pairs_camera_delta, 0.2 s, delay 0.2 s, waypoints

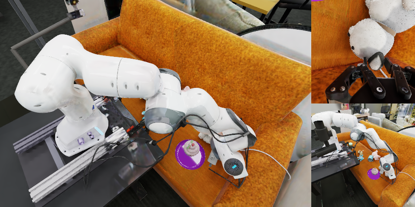R 437 275 981, 39 9 92, 38 -92 -8, 46. Camera 1056, 0 -56 -83

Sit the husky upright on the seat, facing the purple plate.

position x=+0 y=+3 z=+1 rotation rx=-0.5 ry=-0.4 rz=+0.9 grip=+1
